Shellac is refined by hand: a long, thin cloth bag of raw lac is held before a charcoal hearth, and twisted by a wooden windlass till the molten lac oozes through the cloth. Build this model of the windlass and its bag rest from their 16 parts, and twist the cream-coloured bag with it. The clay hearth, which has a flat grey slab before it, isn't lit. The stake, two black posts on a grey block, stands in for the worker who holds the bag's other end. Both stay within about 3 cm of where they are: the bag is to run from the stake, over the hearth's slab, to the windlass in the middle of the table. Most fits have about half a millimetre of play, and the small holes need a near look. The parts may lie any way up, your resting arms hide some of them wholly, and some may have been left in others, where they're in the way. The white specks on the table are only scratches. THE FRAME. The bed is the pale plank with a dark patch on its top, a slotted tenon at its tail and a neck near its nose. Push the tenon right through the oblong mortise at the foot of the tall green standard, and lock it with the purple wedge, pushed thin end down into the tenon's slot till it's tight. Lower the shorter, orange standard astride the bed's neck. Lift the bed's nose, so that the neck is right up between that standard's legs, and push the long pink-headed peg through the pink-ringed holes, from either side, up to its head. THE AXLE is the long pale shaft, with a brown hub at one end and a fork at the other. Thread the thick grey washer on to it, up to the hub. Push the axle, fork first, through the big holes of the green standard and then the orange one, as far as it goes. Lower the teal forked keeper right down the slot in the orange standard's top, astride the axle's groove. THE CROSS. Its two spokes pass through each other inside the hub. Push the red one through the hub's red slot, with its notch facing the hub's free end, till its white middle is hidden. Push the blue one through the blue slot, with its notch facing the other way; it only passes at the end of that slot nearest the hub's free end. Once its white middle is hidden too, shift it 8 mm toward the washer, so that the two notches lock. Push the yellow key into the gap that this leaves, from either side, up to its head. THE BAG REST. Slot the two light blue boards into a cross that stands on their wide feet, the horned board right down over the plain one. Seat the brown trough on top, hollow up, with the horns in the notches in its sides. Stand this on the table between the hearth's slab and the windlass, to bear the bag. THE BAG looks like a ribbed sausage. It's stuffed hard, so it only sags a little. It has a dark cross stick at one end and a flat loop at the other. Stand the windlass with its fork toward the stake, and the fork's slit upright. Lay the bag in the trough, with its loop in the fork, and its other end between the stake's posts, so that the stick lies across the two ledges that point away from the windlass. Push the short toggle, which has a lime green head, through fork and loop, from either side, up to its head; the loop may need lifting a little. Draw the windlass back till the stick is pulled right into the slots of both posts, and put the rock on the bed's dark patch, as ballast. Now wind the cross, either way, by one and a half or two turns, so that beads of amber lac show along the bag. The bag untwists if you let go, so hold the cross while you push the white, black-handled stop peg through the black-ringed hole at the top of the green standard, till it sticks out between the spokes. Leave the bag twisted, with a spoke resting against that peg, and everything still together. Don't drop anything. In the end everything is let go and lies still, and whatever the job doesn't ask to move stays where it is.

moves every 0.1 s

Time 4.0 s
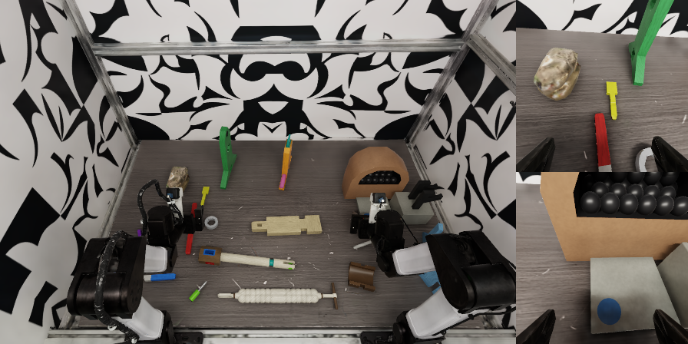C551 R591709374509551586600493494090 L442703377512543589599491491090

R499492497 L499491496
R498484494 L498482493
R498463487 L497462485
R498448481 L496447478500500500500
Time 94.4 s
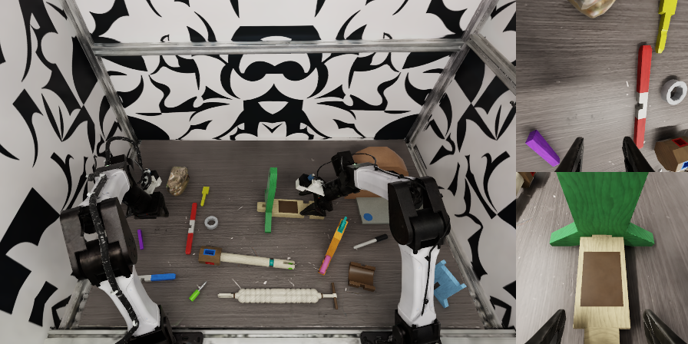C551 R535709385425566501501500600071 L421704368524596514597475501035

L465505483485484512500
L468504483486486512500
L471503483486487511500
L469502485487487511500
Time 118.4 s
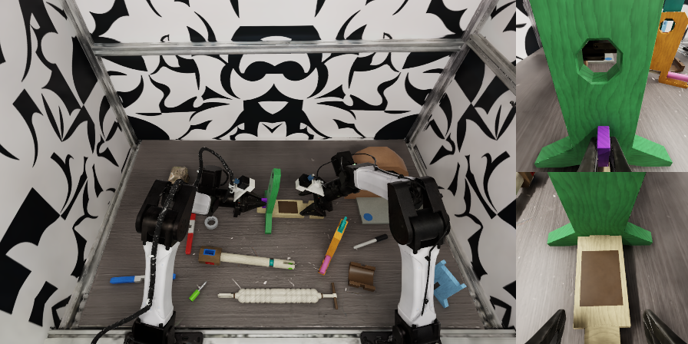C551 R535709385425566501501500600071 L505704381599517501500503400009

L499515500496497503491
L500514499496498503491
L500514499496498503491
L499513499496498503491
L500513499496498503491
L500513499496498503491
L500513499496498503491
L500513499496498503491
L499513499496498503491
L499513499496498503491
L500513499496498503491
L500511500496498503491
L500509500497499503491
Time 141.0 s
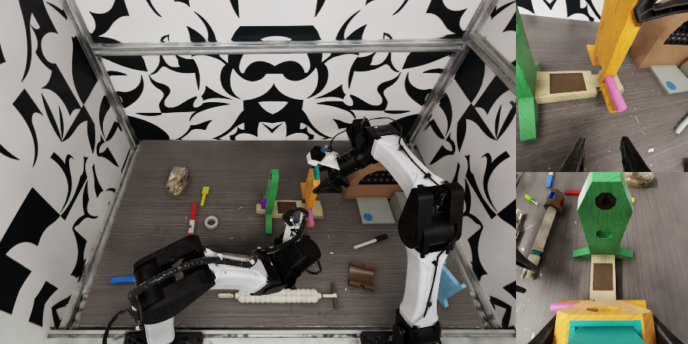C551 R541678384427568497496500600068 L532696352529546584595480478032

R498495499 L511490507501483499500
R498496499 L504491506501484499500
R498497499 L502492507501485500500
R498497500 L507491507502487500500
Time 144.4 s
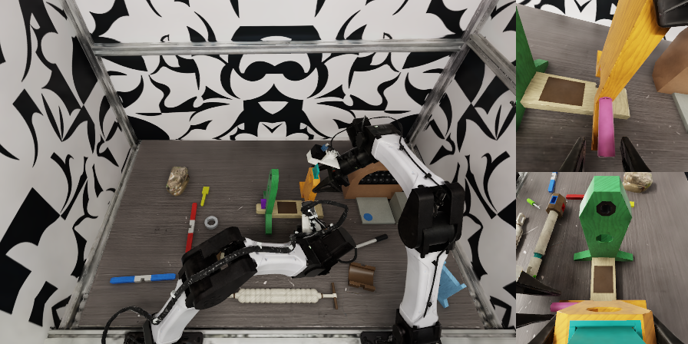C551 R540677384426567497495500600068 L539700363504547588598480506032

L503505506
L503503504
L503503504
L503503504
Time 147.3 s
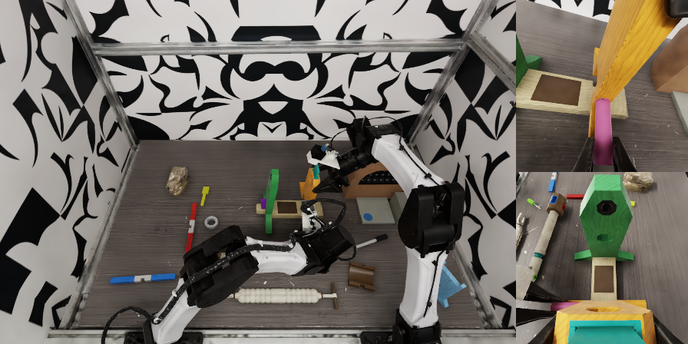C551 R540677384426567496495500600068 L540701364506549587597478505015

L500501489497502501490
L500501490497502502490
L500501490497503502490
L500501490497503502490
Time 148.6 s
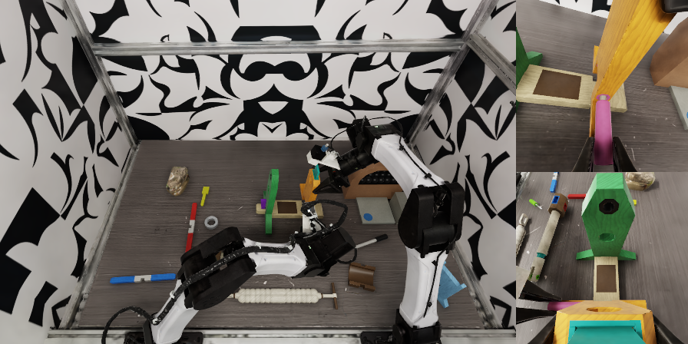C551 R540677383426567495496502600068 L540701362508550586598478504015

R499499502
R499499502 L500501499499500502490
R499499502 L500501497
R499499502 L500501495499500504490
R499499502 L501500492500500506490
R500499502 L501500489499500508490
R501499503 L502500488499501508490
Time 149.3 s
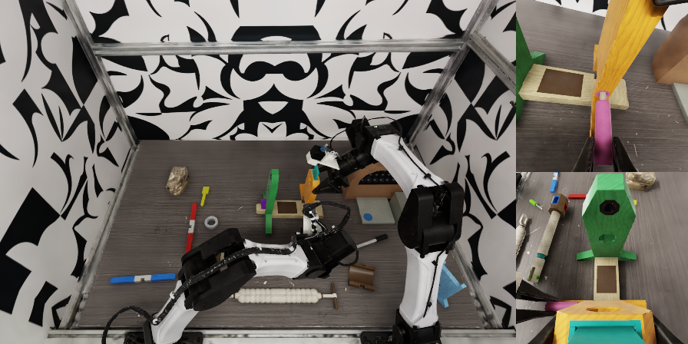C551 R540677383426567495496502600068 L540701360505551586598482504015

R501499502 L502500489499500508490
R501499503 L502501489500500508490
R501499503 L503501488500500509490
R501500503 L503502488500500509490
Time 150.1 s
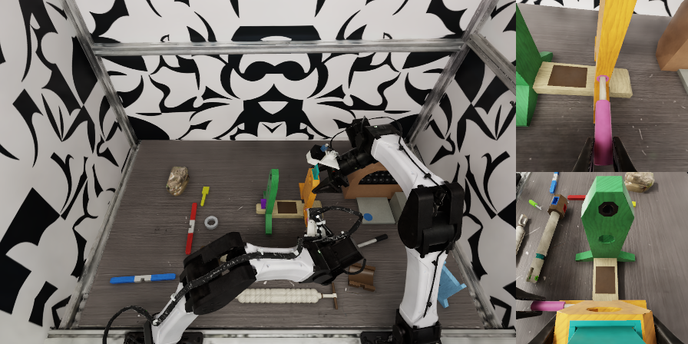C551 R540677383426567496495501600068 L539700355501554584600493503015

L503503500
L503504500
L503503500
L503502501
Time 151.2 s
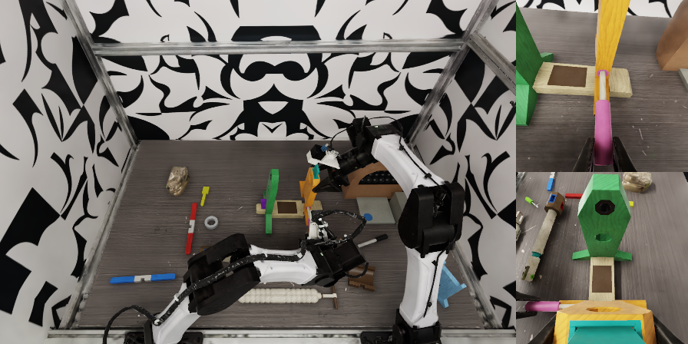C551 R540677384426567497495499600068 L540701355499552586600495504015

R500500497 L501501492499500502490
R500500497 L501501488499500504490
R499500497 L500501484500500505490
L499501483500500506490
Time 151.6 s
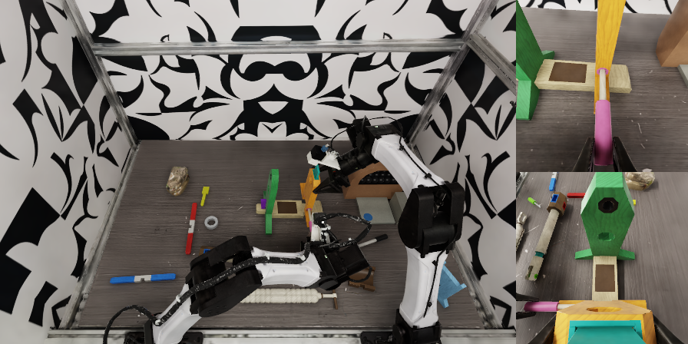C551 R541677383426568496495501600068 L541701352498552585600498504015

R499499501 L499501482500500506490
R498498501 L499501483500500506490
R498498501 L498501483500500506490
R498498501 L498501484500500505490
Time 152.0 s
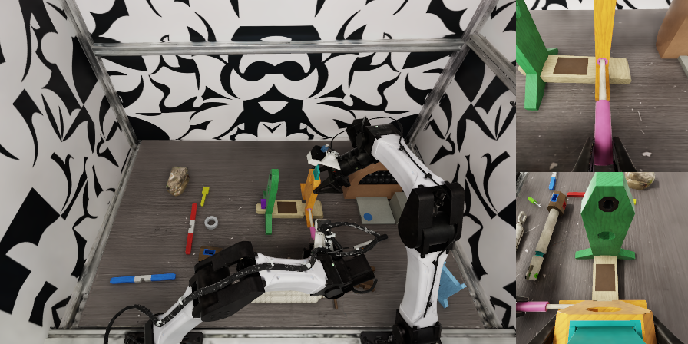C551 R541677383427568496495501600068 L541701347496552585600503504015

R498498501 L498501487499500504490
R498498501 L498501489
L498499491
R500501497 L498496493
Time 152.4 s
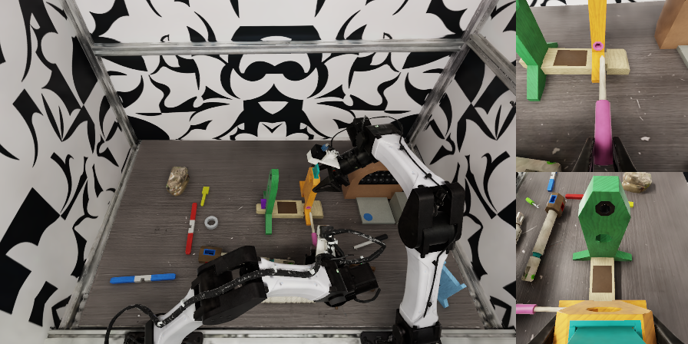C551 R540677384426567497495499600068 L542702343495553584600505503015

R501501497 L497496493
R501502498 L497497492
R501501498 L497496495
R500502498 L497496498
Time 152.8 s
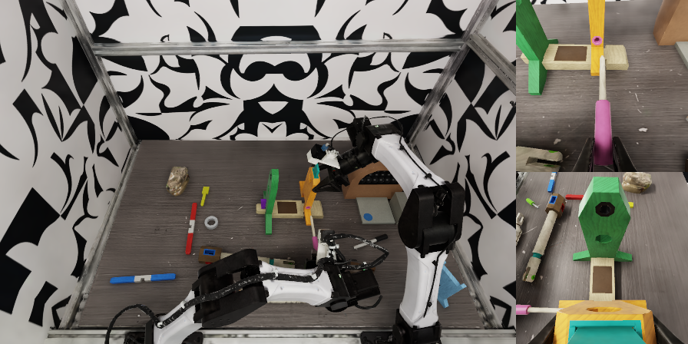C551 R540676384426567497495499600068 L542702340496554584600504502015

R500502498 L496496501
R501501499 L496496502
R501501499 L496496502
L496496502
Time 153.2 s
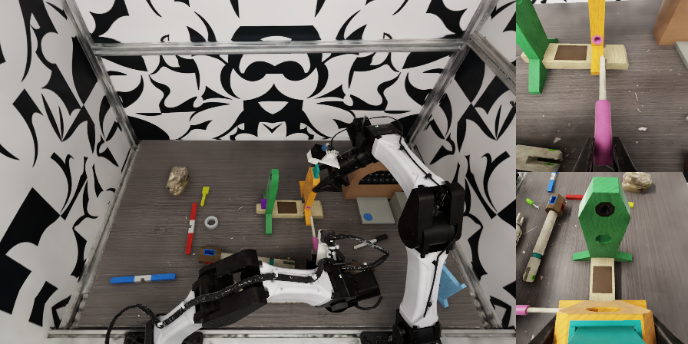C551 R540676384426567497495499600068 L542702340495554584600504503015

L497496502
L497496502
L498496502
L499496502
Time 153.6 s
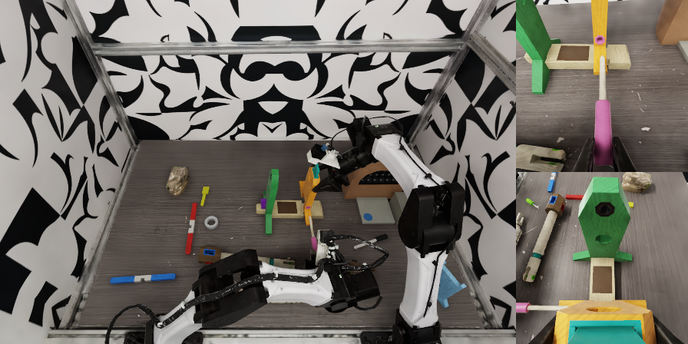C551 R540676384426567497495499600068 L541702340494554584600506503015

L500497502
L501497502
L501497502
L501497502
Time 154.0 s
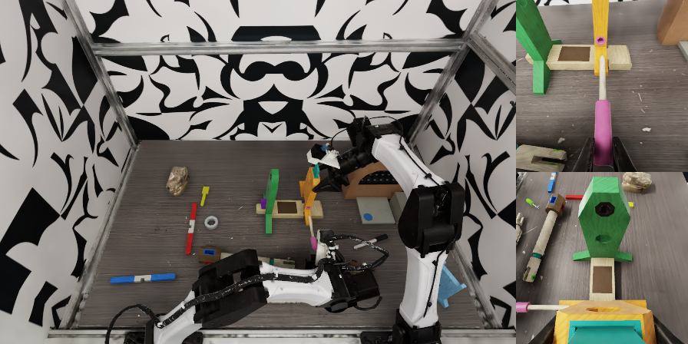C551 R540676384426567497495499600068 L541702340494553584600506503015

L501497502
L501498501
L501498501
hold
R503504501
R505507502499501500490
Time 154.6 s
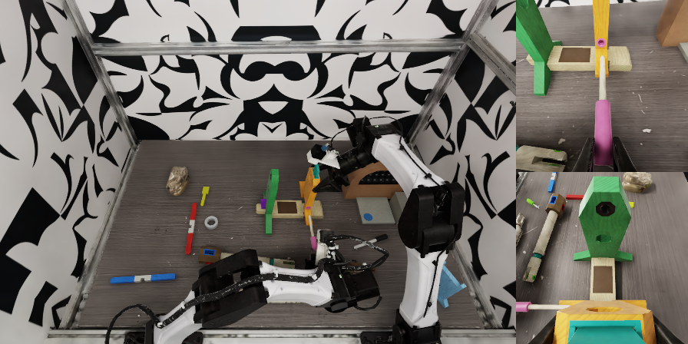C551 R540677384426567497495500600068 L541702340494553585600506504015

R505508502
R505509503
R505509504
R505510505
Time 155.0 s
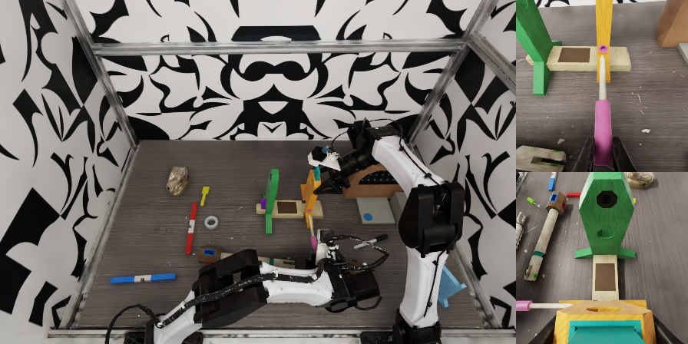C551 R541679383426567496496502600068 L541702340494553585600506504015

R505511505
R504508505502501501490
R503506505
R502503505
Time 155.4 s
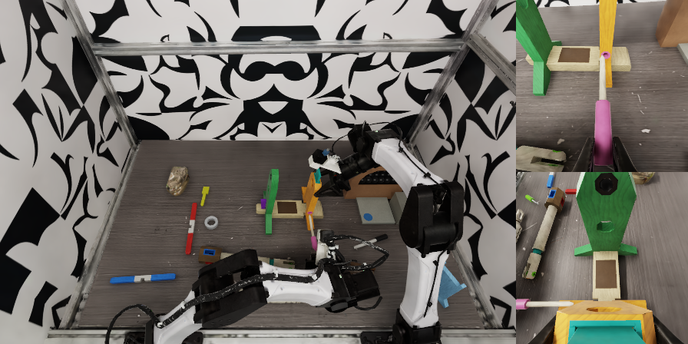C551 R542682383426567496497503600068 L541702340494553585600505504015

R501499505503500501490
R501498505503500501490
R501499504
R501499503
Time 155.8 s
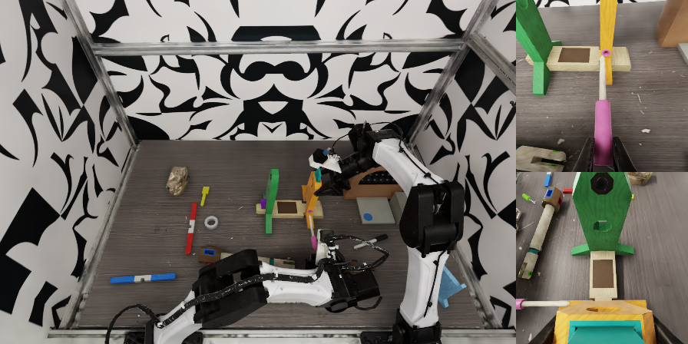C551 R542682384426567497497501600068 L541702340494553585600506503015

hold
hold
hold
hold
R497501499501499500490
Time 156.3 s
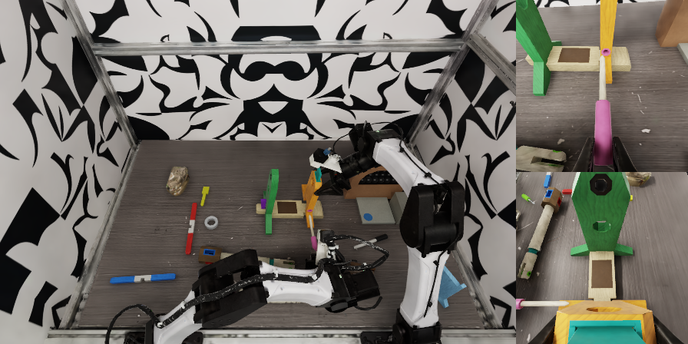C551 R542681385425566498497500600068 L541702340494553585600506503015

R495502498501498500490
R495503498
R496503498
R497504498
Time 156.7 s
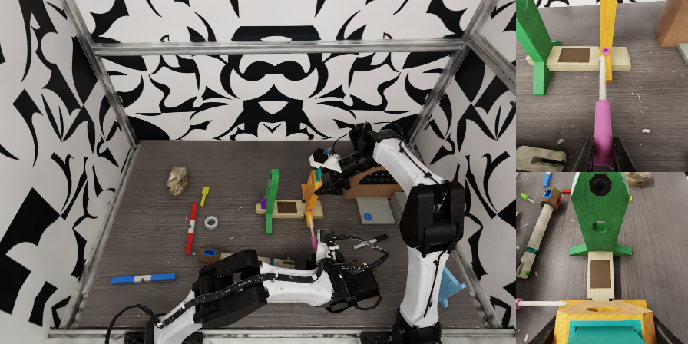C551 R542681385425566498497499600068 L541702340494553585600506503015

R497504497
R497505497
R497505497
R497504497
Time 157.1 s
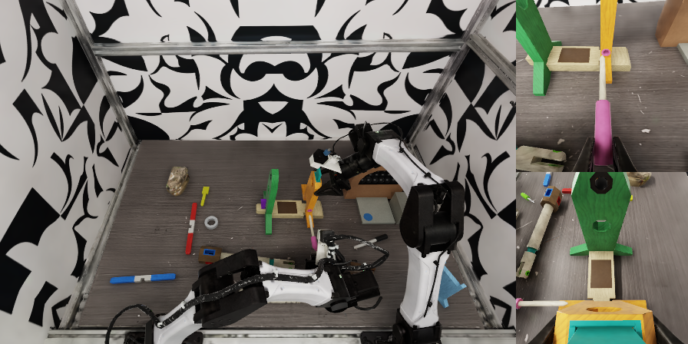C551 R542682385425566498497499600068 L541702340494553585600506503015

R497504497
R497505497
R497504498
R497503498
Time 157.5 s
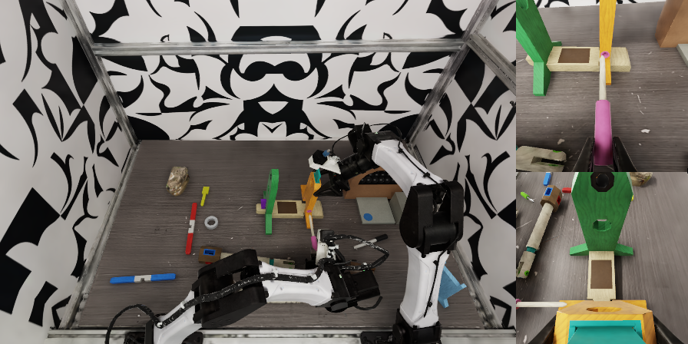C551 R542683385425566498496499600068 L541702340494553585600505503015

R498503499
R499503499
R499502499
R499503499
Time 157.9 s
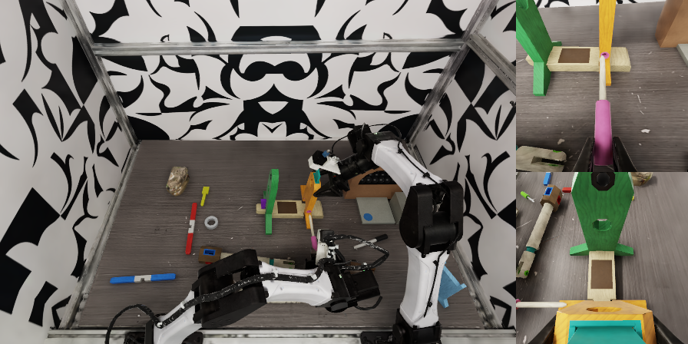C551 R542683385425566498496499600068 L541702340494553585600505503015

R499503499
R499503499
R499502500
R500503500
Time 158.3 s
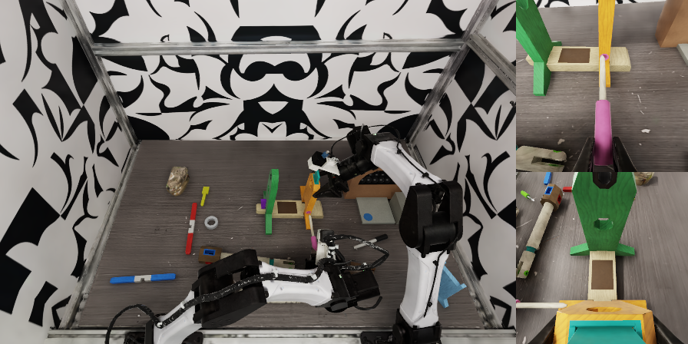C551 R541684384425566497496499600068 L541702340494553585600506503015

R500503501
R500506500
R500507500
R500509500
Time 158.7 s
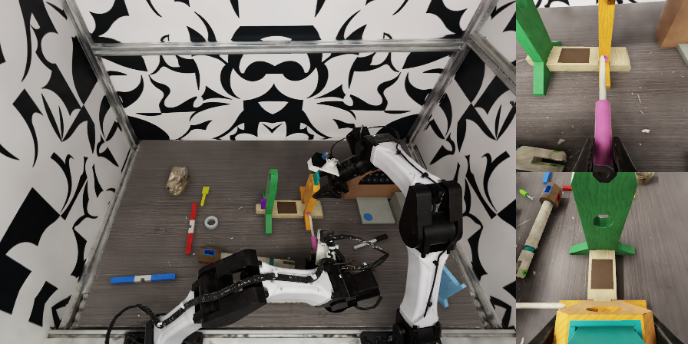C551 R541685384425566498496499600068 L541702340494553585600506503015

R499509501
R499508500
R499504501
R499503501
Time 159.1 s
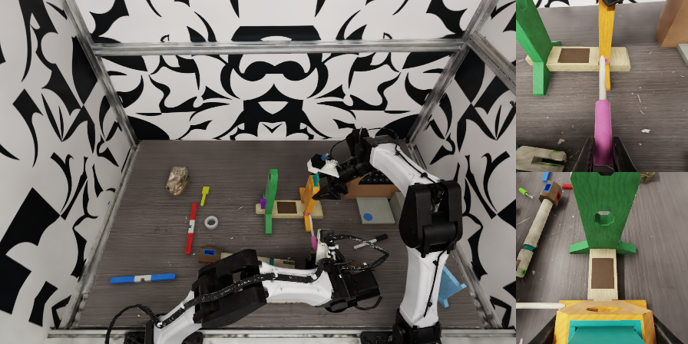C551 R541686384425566497496499600068 L541702340494553585600506503015

R500503500
R500503500
R500503500
R500503500
R500503500
R500503500
R500502500
R500502500
R500502500
R500502500
hold
R499504501
R498505501
R498508501
R498510501
R498511501
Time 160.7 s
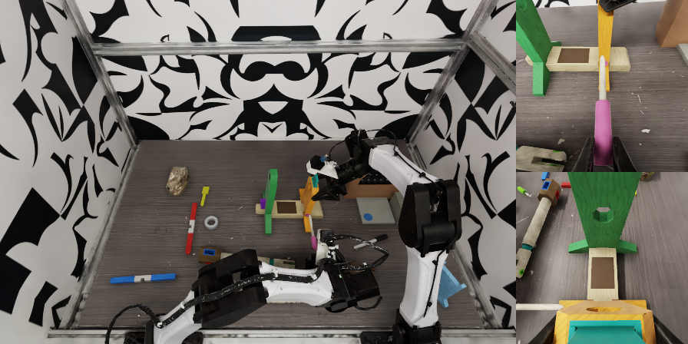C551 R541688384425567497496500600068 L541702340494553585600506503015

R499512501
R499508501
R500505501
R500503501
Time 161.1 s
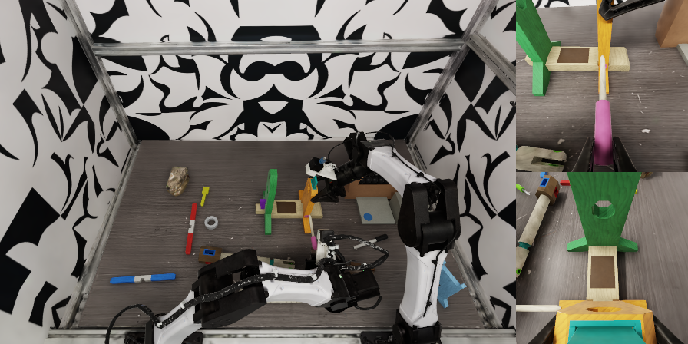C551 R541690384425566497496500600068 L541702340494553585600506503015

R500503500
R500503500
R500503500
R500503500
R500503500
R500503500
R500502500
R500502500
R500503500
R500503500
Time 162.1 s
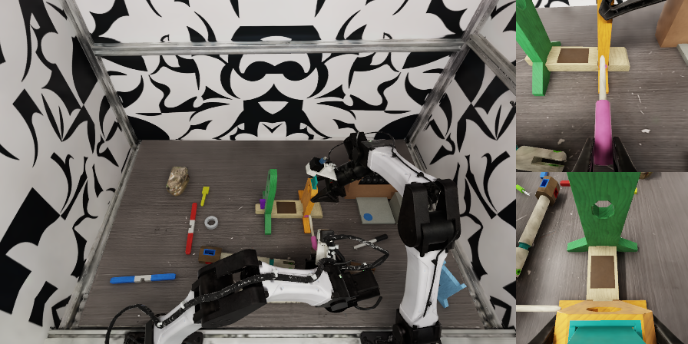C551 R541690384425566497496500600068 L541702340494553585600506503015

R500502500500500499514
R500502500500500499512
R500502500500500498509
R502500501
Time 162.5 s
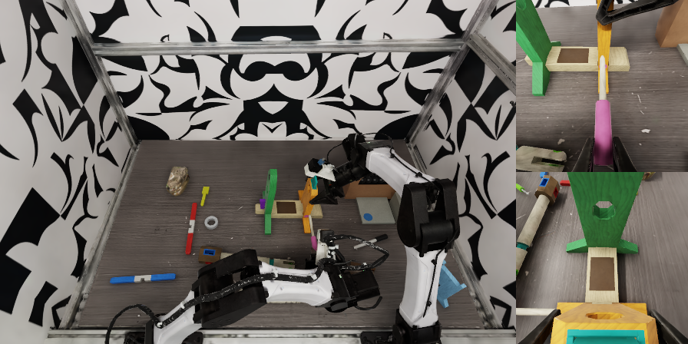C551 R540691384425566497495499600079 L541702340494553585600506503015

R504499501
R504499501
R511494502
R518488503500502499500
R527479503
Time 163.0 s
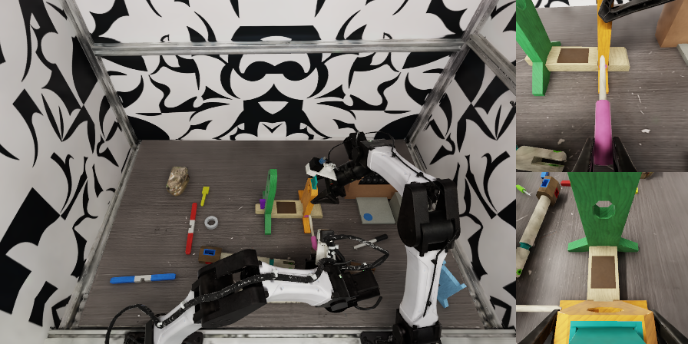C551 R542690384425566497496500600079 L541702340494553585600506503015

R534473502
R525477500
R513486496
R503494494500497500500
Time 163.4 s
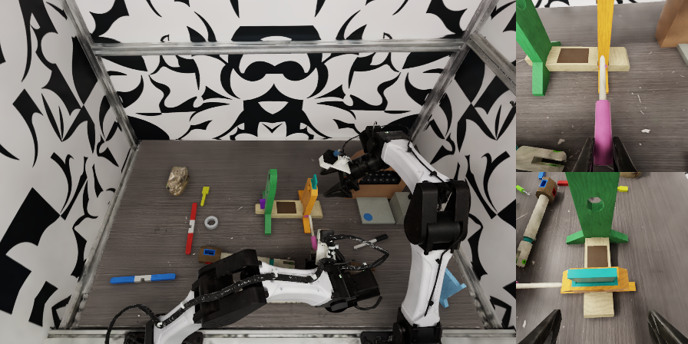C551 R550684386425567500499500600079 L541702340494553585600506503015

R499496495
R499496497
R499496498
R499496499
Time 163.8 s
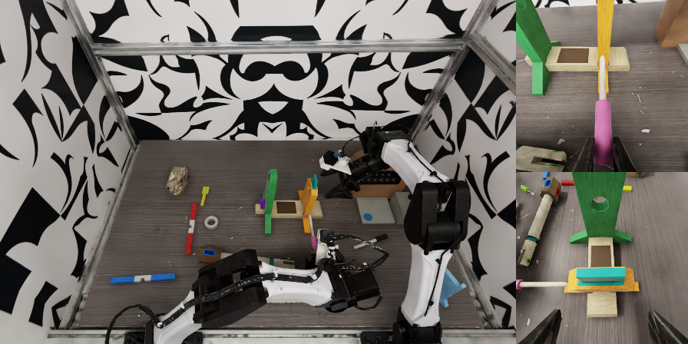C551 R550684385426567498498500600079 L541702340494553585600506503015

R499496500
R499496500
R499498500
hold
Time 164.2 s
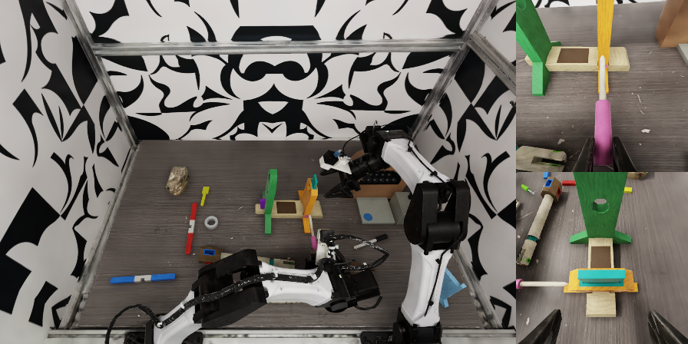C551 R550684385426567498497499600079 L541702340494553585600506503015

hold
R502498494497503500500 L500512503501500505490
R504497489495507500500 L499524506501500510490
R508496479491513500500 L499538510502500515490
R512491472489518500500 L500549514502500520490
R510486480493516500500 L499541514502500517490
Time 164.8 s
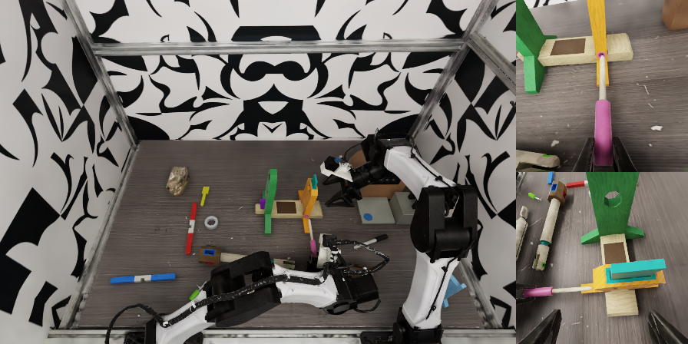C551 R551685377426567497506510599079 L542712341489552585598517502015

R513485483493518500500 L499523511503500511490
R516489481491521499500 L499506508503500506490
R517494473487524499500 L501500506503500503490
R518492473486525499500 L501501505503499502490
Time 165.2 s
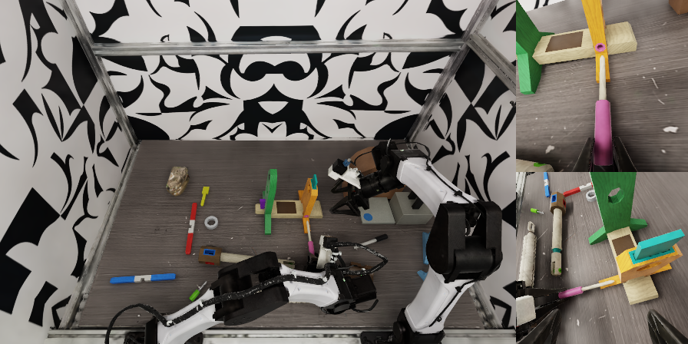C551 R554682368426567503523521595079 L541715342487551585597523502015

R516491479487526499500 L501501505503499502490
R516494483486526498500 L501501505503499502490
R514498485485527498500 L500503504502499502490
R514499488484527498500 L497506502
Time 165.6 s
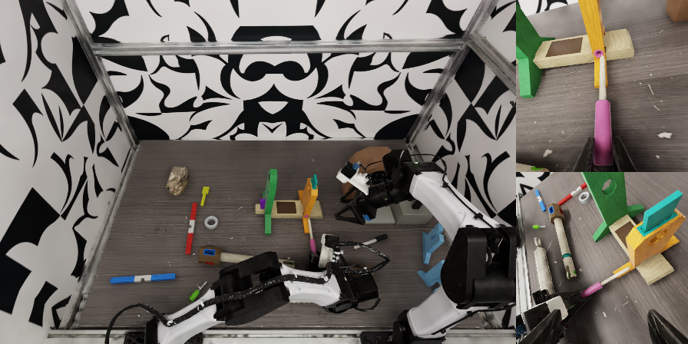C551 R558679360427568509543535583079 L542714343486549586597522503015

R513499491484527498500 L497506501
R512499494485527498500 L498503500
R509501496485527498500
R508502497485527498500
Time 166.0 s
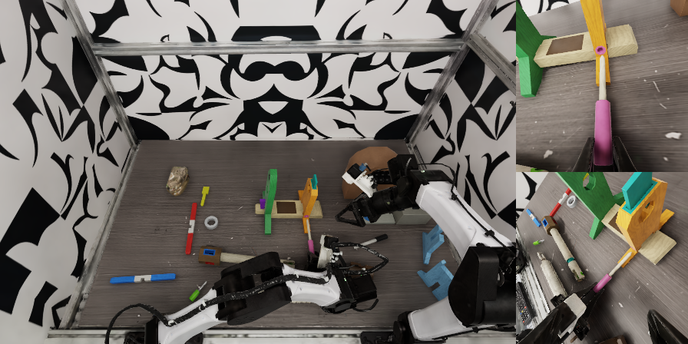C551 R560679356431571514561546564079 L541716344485549586597525503015

R506502501485527498500
R506502503485527498500
R505502504485527498500
R506502504485527497500
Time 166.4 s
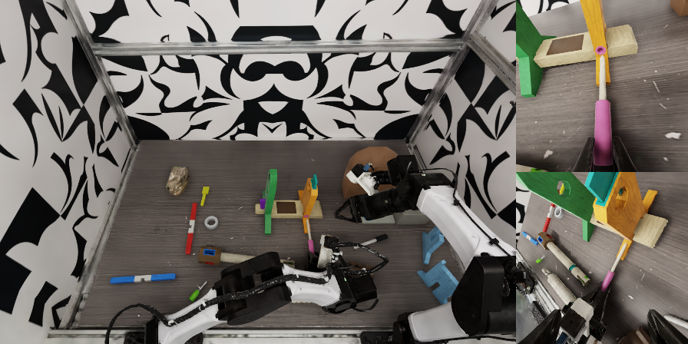C551 R560679355435574517574555540079 L541716344485549586597525503015

R506502504486527497500
R506501504486527497500
R507500505487528498500
R507499505487528498500
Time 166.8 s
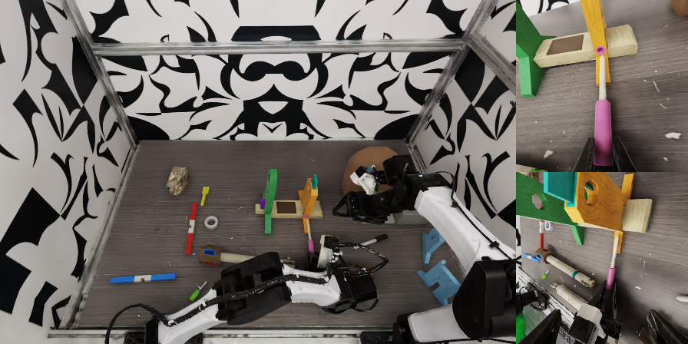C551 R561680354441578518581558512079 L541716344485549586597525503015

R507498506487528497500
R506497506487528497500
R506496507488528497500
R507495507488528497500
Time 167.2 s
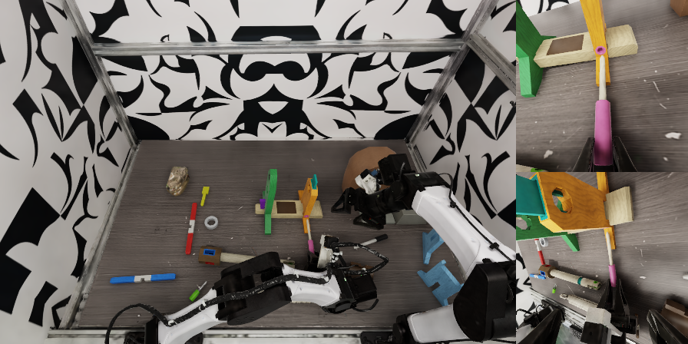C551 R560680354447582518581556484079 L541716344485549586597525503015

R508496507488528497500
R508497507487528497500
R507499507486528497500
R507501506486528497500
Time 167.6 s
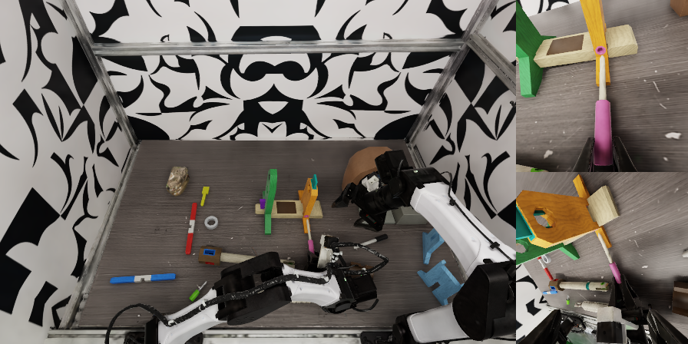C551 R561679354452586518575551458079 L541716344485549586597525503015

R507502506486528497500
R508501505486528497500
R507500506486527497500
R507501506485527497500
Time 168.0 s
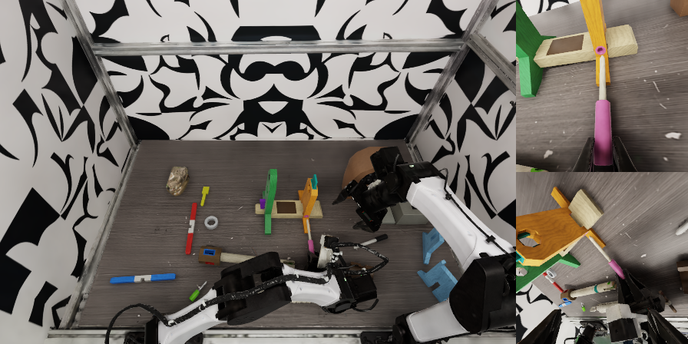C551 R560679353456589515563542434079 L541716344485549586597525503015

R507502505485527496500
R507503504485528496500
R507503504485528496500
R507504505485527496500
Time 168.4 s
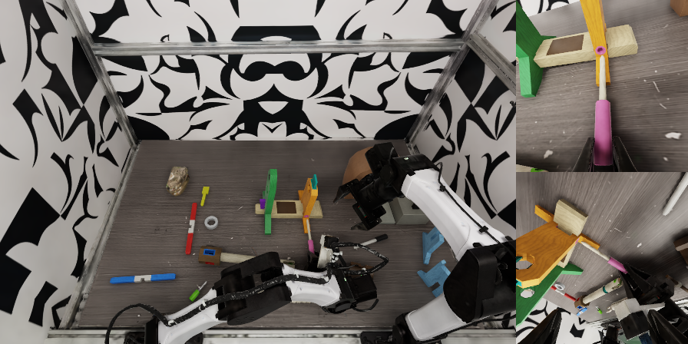C551 R560679354460591509545529416079 L541716344485549586597525503015

R506507508485527496500
R504509510485527496500
R502515514485527496500
R500519518485527496500
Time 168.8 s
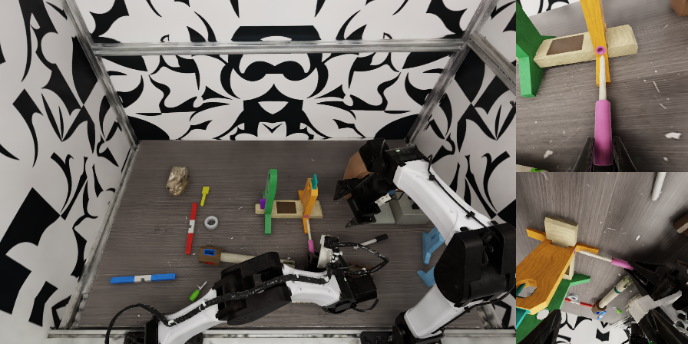C551 R559681357462592503525514404079 L541716344485549586597525503015

R498526525488523496500
R496530530491519496500
R495531533495516496500
R494531536499511496500
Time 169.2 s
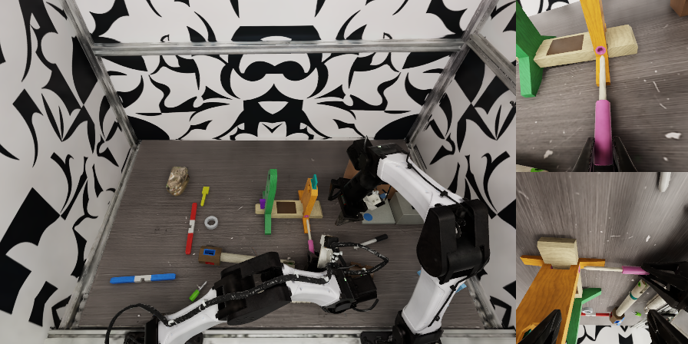C551 R556691364463593497509500400079 L541716344485549586597525503015

R494531538502508496500
R494530538503505497500
R497523531504504497500
R498519528504504497500
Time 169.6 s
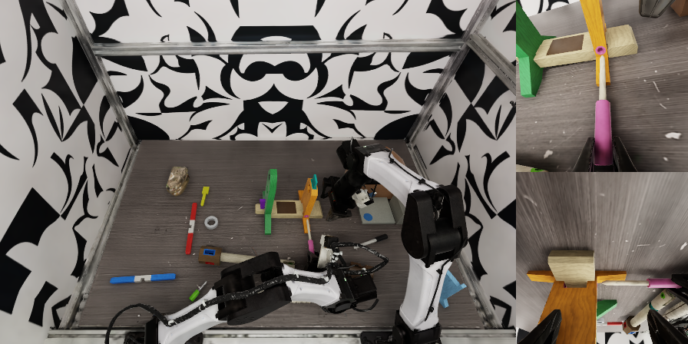C551 R553700372463593497506499400079 L541716344485549586597525503015

R499516525504503497500
R499515524504503496500
R500516521503502496500
R501514517502502496500
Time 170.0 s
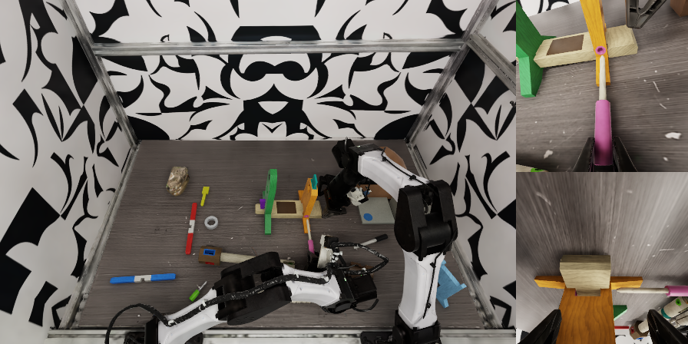C551 R551704377463593498505500400079 L541716344485549586597525503015

R502512515502502496500
R503511514502503496500
R503510513502503496500
R503511513502503496500
